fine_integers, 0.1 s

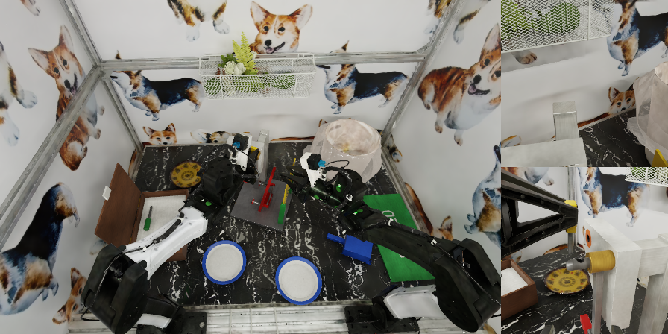R 346 -46 287, 62 78 -2, 78 -62 2, 31. L 396 54 327, 86 -50 -6, -50 -87 -1, 19. Camera -128 69 894, 63 -1 -77, -3 -100 -1
34573,-4611,28690,-16936,-8458,-16870,3136,39624,5357,32651,19847,-5384,18804,1943

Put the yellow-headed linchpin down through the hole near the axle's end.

34702,-4542,28277,-16996,-8514,-16768,3062,40335,5385,32749,19543,-5030,19361,0
